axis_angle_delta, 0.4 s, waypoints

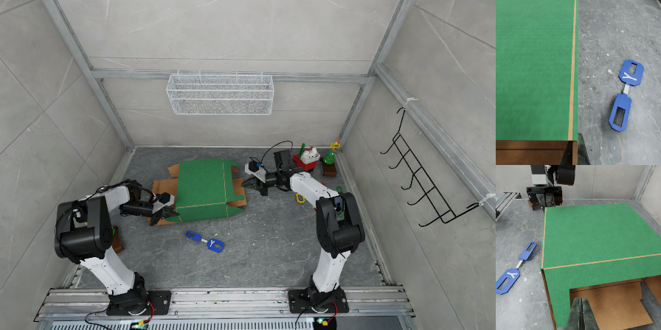R 373 -49 171, 6 92 -38, 100 -6 2, 0. L 292 221 83, 10 -85 -52, -99 -12 0, 2. Camera -124 -42 876, 65 -2 -76, -1 -100 2

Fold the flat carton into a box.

right position: -2.0 1.9 -6.4; rotation: -0.61 0.20 0.77 6.6
left position: 0.2 0.0 -0.8; rotation: 0.38 -0.84 -0.39 1.3; gripper: 0.0
